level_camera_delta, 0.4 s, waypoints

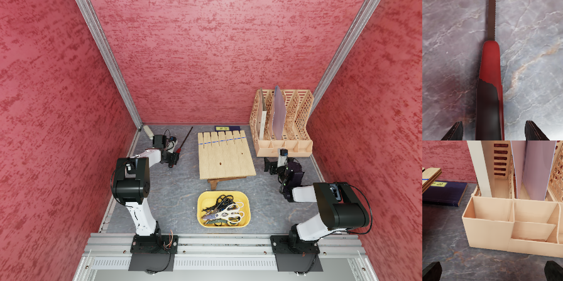R 342 773 509, -11 29 95, 99 -2 12, 92. L -221 845 559, 16 86 49, 96 -1 -30, 59. Camera 885, 0 77 63, 100 0 0

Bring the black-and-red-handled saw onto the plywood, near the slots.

L506526532505498500499
